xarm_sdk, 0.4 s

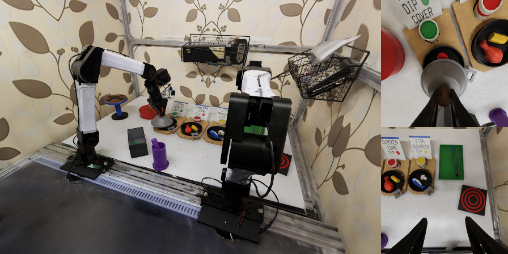R 251 -297 201, 56 0 -83, 0 -100 0, 68. L 357 140 105, 21 -10 -97, -42 -91 0, 21. Camera -390 -300 533, 80 29 -52, 34 -94 0
right.set_servo_cartesian([250.6, -296.7, 200.6, 179.9, -34.2, -0.2])
right.set_gripper_position(623)
left.set_servo_cartesian([356.7, 140.2, 104.6, 179.8, -13.7, -24.7])
left.set_gripper_position(194)

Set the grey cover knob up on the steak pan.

right.set_servo_cartesian([250.3, -296.7, 200.4, 179.9, -34.2, -0.2])
right.set_gripper_position(625)
left.set_servo_cartesian([357.5, 138.8, 112.6, 179.3, -14.8, -24.5])
left.set_gripper_position(96)
